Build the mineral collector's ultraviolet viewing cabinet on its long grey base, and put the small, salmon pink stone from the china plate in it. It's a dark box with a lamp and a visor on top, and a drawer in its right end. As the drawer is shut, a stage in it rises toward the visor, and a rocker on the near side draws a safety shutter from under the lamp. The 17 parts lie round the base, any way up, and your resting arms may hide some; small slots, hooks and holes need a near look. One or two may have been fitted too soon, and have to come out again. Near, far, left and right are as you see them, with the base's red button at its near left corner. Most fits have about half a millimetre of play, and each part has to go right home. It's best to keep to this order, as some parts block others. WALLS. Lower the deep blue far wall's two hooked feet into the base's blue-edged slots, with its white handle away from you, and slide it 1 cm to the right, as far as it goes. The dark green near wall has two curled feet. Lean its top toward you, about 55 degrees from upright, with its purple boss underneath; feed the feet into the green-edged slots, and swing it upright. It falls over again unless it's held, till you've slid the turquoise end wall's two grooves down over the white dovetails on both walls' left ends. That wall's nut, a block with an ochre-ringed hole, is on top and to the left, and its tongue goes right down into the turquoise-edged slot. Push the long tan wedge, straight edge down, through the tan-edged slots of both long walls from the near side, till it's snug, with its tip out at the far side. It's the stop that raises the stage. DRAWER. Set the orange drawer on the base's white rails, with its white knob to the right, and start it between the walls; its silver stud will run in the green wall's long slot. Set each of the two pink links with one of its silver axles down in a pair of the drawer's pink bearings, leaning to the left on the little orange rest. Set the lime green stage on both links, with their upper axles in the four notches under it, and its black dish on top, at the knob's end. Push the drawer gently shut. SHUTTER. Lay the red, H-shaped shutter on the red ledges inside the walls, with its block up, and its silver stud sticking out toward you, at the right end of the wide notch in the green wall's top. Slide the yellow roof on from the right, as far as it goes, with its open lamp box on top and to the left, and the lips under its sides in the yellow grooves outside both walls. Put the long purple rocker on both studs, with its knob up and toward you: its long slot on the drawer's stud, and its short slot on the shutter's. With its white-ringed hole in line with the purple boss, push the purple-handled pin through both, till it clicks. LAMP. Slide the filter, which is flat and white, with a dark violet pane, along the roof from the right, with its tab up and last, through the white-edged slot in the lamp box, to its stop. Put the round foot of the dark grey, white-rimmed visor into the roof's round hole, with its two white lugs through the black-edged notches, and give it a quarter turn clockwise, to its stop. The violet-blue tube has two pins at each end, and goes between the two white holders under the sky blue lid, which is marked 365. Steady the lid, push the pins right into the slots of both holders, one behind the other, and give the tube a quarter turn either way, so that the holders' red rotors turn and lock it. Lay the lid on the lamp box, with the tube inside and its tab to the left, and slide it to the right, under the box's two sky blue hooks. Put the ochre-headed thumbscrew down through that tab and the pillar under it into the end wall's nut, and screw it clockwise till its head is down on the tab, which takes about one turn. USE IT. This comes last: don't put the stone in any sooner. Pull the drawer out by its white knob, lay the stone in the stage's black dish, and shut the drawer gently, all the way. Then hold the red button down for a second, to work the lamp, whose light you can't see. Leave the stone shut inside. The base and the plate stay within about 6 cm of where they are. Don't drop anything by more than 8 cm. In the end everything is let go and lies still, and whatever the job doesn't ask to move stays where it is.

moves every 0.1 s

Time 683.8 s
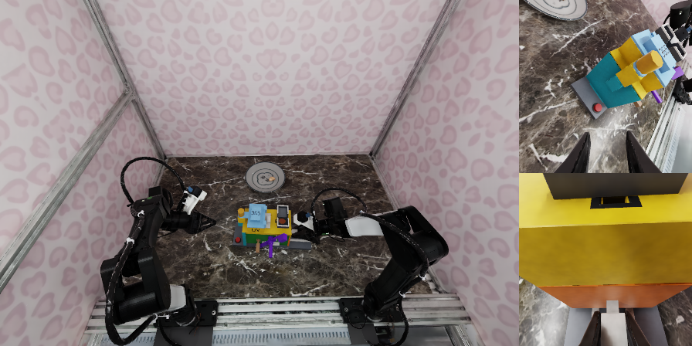C549 R528710347414550506508502600018 L456681344578558525560445442035

hold
hold
hold
hold
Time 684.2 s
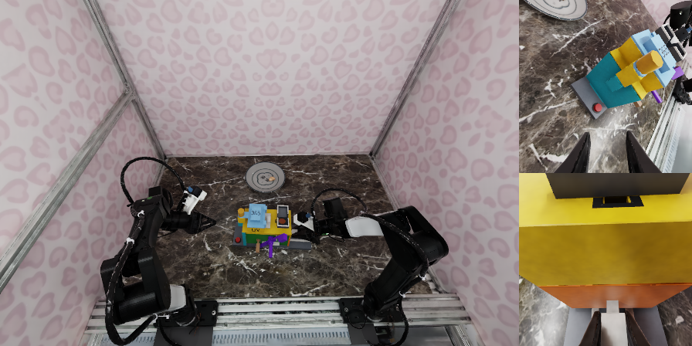C549 R528710347413550507508501600018 L456681344578558525560445442035

R503499499499499500490
R505500497
R509500495499498500490
R512500493499497500490
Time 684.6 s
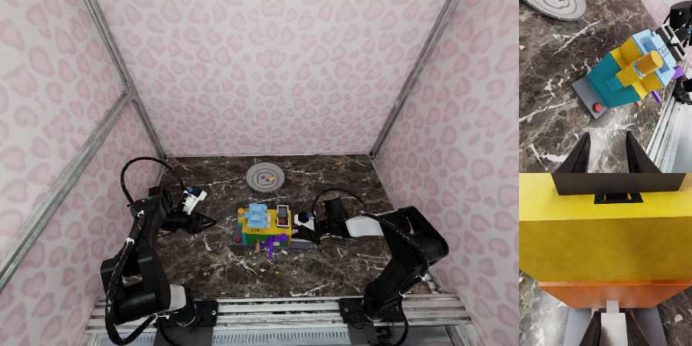C549 R529710347413549507508500600018 L456681344578558525560445442035

R517500492498497500490
R519500491498498499490
R520500491498498499490
R520500491498498499490
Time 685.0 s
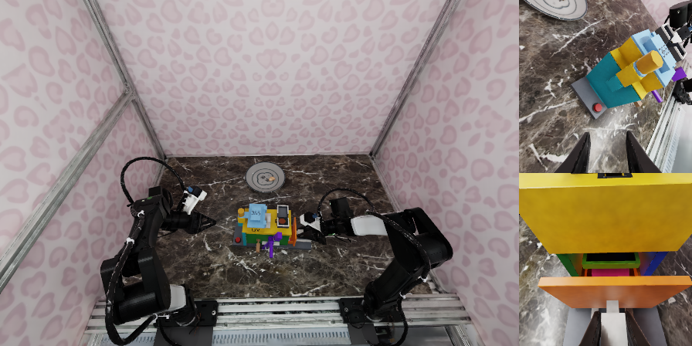C549 R535710347413549507508500600018 L456681344578558525560445442035

R520500491498497500490
R520499491498497500490
R520499491498497500490
R520499491498497499490
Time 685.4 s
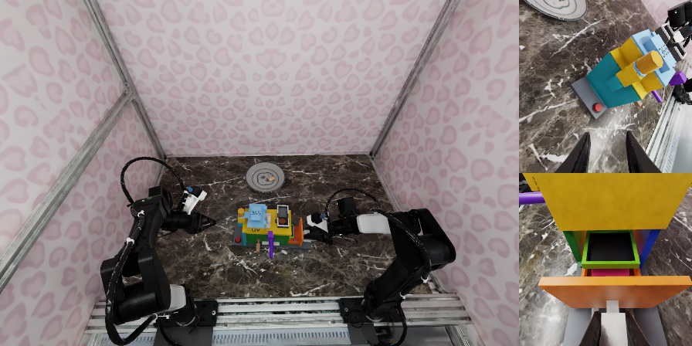C549 R541710346413549506507500600018 L456681344578558525560445442035

R518498492
R516498493498498500490
R513498494
R508498495
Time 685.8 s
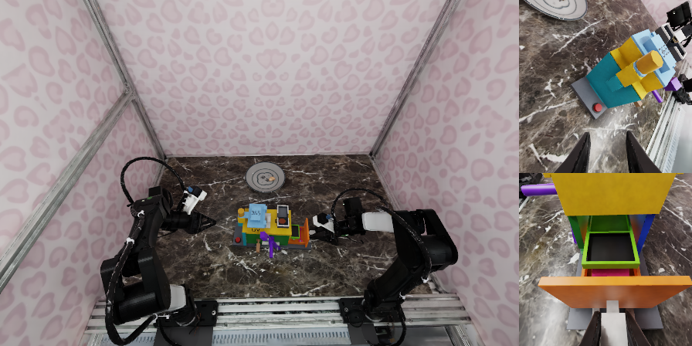C549 R546710345413549507508500600018 L456681344578558525560445442035

R506498496498499500490
R506498497
R507498498
R507498499
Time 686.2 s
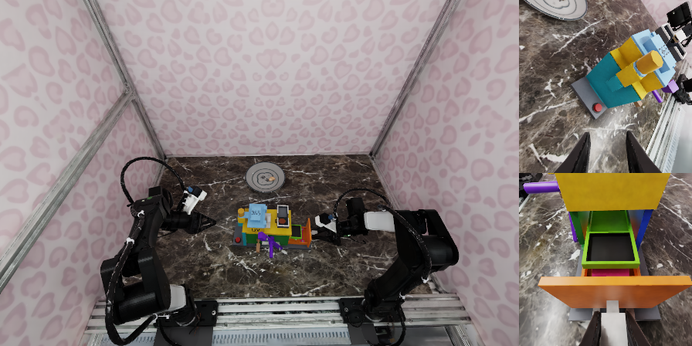C549 R548710345413550507508500600018 L456681344578558525560445442035

R507498501499500500490
R504498501
R503498500
R502498501
